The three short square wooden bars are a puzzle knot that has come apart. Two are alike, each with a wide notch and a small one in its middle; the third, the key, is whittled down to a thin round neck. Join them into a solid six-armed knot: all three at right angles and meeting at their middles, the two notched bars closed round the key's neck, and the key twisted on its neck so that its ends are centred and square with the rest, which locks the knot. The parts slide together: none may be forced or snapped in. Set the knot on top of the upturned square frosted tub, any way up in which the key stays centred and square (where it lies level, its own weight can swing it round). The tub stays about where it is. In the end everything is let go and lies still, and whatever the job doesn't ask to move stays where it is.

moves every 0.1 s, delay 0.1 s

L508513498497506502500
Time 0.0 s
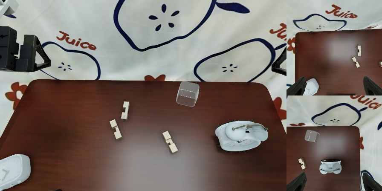C557 R571560302502587549600500497093 L435564310505586552599501489093

L515526496495513504500
L517527495494514504500
L518527493495516505500
L519526494496518506500
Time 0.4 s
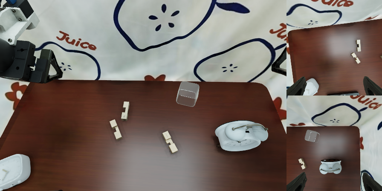C557 R571560302502587549600500497093 L439571309508589545598502480093

L517524494496516505500
L518526494496517506500
L518528495496518506500
L516526494496516505500
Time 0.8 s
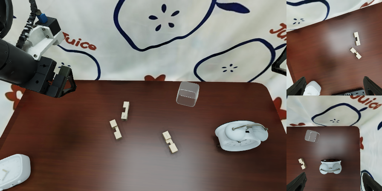C557 R571560302502587549600500497093 L445580308510592538593504463093

L517527494495517506500
L518529495495519506500
L517527495495517505500
L517531495493517505500
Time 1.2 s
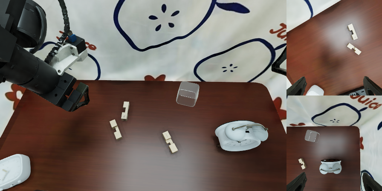C557 R571560302502587549600500497093 L450589306512595530585506447093

L518533495493518506500
L516530494493516505500
L517532493493517506500
L518533494493518506500
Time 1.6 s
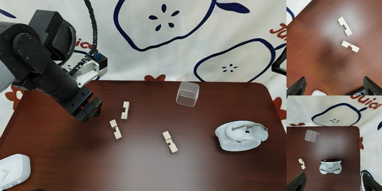C557 R571560302502587549600500497093 L456598306511597522574506433093

L516530494493516505500
L516533493492517506500
L517534493492518506500
L515530492493516505500
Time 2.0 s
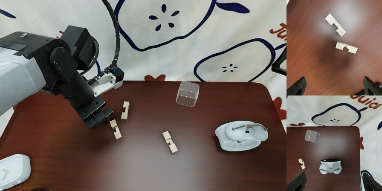C557 R571560302502587549600500497093 L461607305509599514562505422093

L515531491492516505500
L513529492493515505500
L513529491492516505500
L508522492494512504500
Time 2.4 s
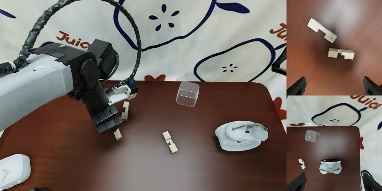C557 R571560302502587549600500497093 L467616305507600507548503412093

L504519493496508503500
L502517493497505502500
L501518493496504502500
L500515493496503502500
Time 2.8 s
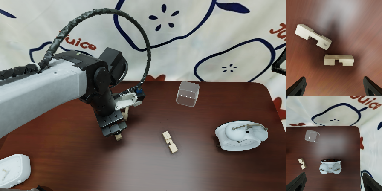C557 R571560302502587549600500497093 L469622305505600505542502409093

L499513493496502502500
L499512492497502502500
L499514492496502502500
L499514491496502502500
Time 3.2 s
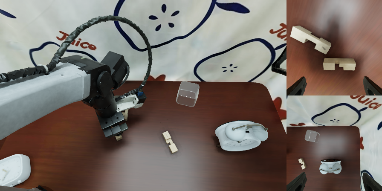C557 R571560302502587549600500497093 L470625305505600505541502409093

L499514492496501502500
L498511492496501502500
L498508492496501502500
L498506492496501502500
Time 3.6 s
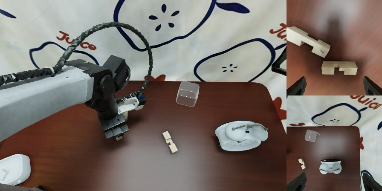C557 R571560302502587549600500497093 L470627305505600505541502409093

L498505491496501502500
L498505490496501502500
L498505491496501501500
L498503493497501501500
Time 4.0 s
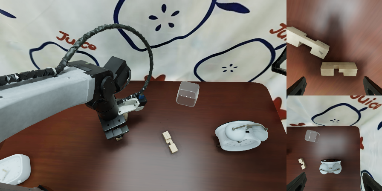C557 R571560302502587549600500497093 L470628305504600504540502408093

L498501495
L499500497
L499500498
hold
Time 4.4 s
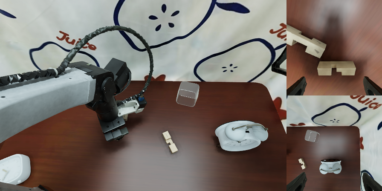C557 R571560302502587549600500497093 L469629303503600502540500408093

hold
hold
L500506498500499500500
L500511497
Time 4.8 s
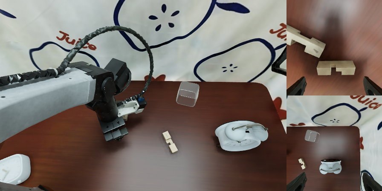C557 R571560302502587549600500497093 L469629303503600501539500408093

L501511498500498500500
L503510503
L504509506503498498500
L504509505503498498500
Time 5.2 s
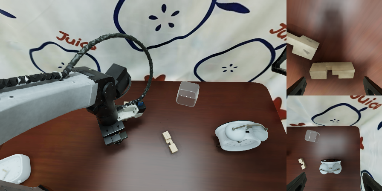C557 R571560302502587549600500497093 L468632301502600499539498408093

L503509505502498498500
L504509506502498498500
L504509506502498499500
L504507505502498499500
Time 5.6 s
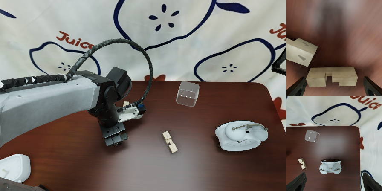C557 R571560302502587549600500497093 L468635301502600499539498408093

L504504505502498498500
L503502505503498498500
L503501504502498498500
L503500504502498499500
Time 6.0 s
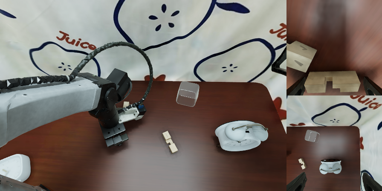C557 R571560302502587549600500497093 L468637301502600499539499408093

L503499505502498499500
L503499505502498499500
L503499504502498499500
L503499503
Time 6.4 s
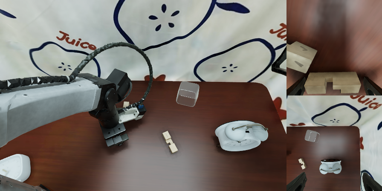C557 R571560302502587549600500497093 L468637301502600500540499408093

L502499502
L502499502
hold
hold
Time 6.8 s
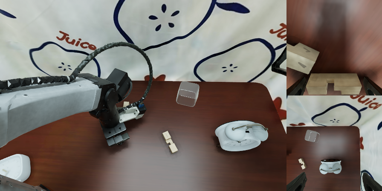C557 R571560302502587549600500497093 L469637302503600501541500409093

hold
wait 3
L500499501500500500460
L500499500500500500460
L500500500500500500460
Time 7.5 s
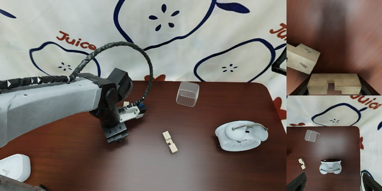C557 R571560302502587549600500497093 L469637302503600501541500409072

L499500499500500500460
L499500499500500500460
L500500499500500500460
hold
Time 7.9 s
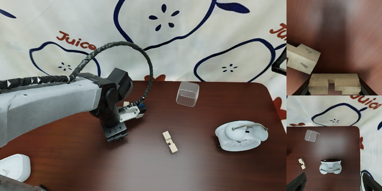C557 R571560302502587549600500497093 L469637302503600501541500409069

hold
L500485499
L499470499
L500471500500483500490
L500478500501466499490
L498491496499451500490
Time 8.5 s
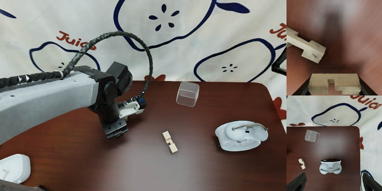C557 R571560302502587549600500497093 L470631303504600503547501412069

L497496494498444500490
L498496496499440500490
L499497498500438500490
L499497499500437500490
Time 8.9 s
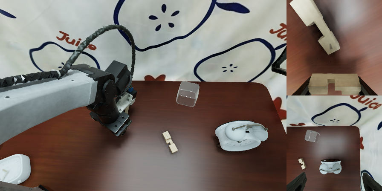C557 R571560302502587549600500497093 L469630300502600503584500446069

L499496499500437500490
L499502499500454500490
L499507500501471500490
L498510500501485500490
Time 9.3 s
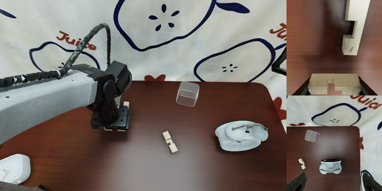C557 R571560302502587549600500497093 L471630299500600503600500495069

L498513499500492501490
L498513499500496501490
L498514499
L497513498
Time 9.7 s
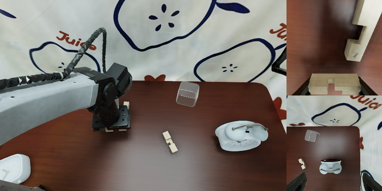C557 R571560302502587549600500497093 L471632299500600504600499504069

L497512499
L497511499
L497509499
L497507498
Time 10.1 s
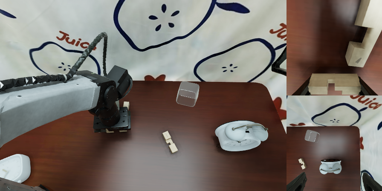C557 R571560302502587549600500496093 L471635299501600505600499505069

L497505498
L497505497
L496505497
L496505497
L497504497
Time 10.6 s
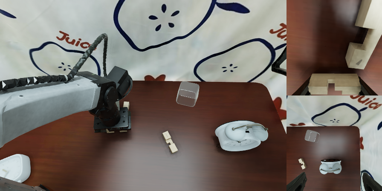C557 R571560302502587549600500496093 L471636299501600505600499505069

L497503499
L498501500
hold
hold
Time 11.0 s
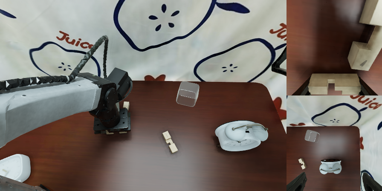C557 R571560302502587549600500496093 L471637298500600504600500505069

hold
L499500500500500500524
L499500500500500500524
L500500500500500500522
hold
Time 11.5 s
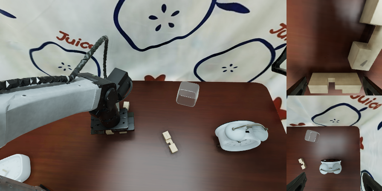C557 R571560302502587549600500496093 L471637298500600504600500505091

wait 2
R492505503499496499500 L500489500
R483511505498492499500 L500479500
R476516508497488498500 L499469500
R475517509496487497500 L499461503
R476516510497487496500 L498467502505507496500
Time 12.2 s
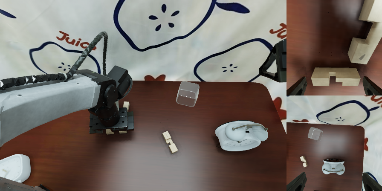C557 R566563303498588547600500504093 L471633298500600503600500505092

R477516511497486496500 L497477499508515494500
R477518511497486496500 L496486498509520492500
R477518511497486496500 L496490499511523491500
R476518511497486496500 L500491503512525489460
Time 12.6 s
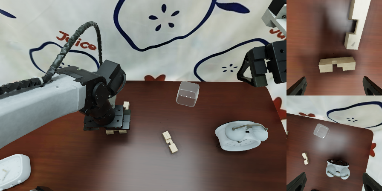C557 R558568305494590543598498519093 L469627298504600509600496495092

R476517510497486496500 L502491505514527488460
R476517510497486496500 L503490507515528487471
R477518510497485496500 L504490507515528487491
R476519510497485496500 L504489508515528487495
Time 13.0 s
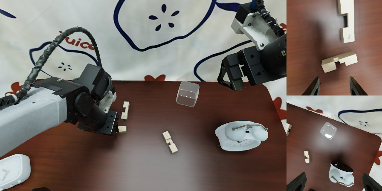C557 R551572308490592539595497531093 L466627297514598515596490476050

R476519510497485496500 L505489508516529487500
R475519509497485497500 L505489507517529487500
R475518509497485497500 L506488506517529487500
R475519509497485497500 L507487506517530486500
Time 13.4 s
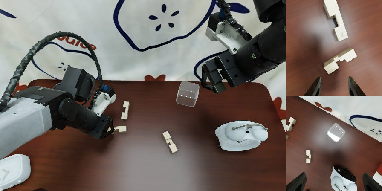C557 R543578311487593533589496546093 L464627298530593520586483451045

R474519509496485497500 L507487506518530486500
R474518509497485497500 L507487505518530486500
R473517509497484497500 L507487504518530486500
R473514509498484497500 L508485504519530486500
